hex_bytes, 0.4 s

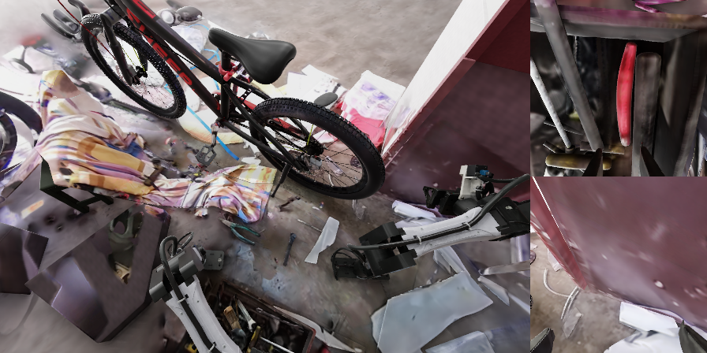R 535 607 312, 8 56 83, 100 -1 -9, 92. L -7 790 -141, 19 98 -7, -36 0 -93, 26. Camera 916, 0 86 51, 100 0 0

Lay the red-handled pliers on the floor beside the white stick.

8008008008008008000008077F688B80E7D67EAB31
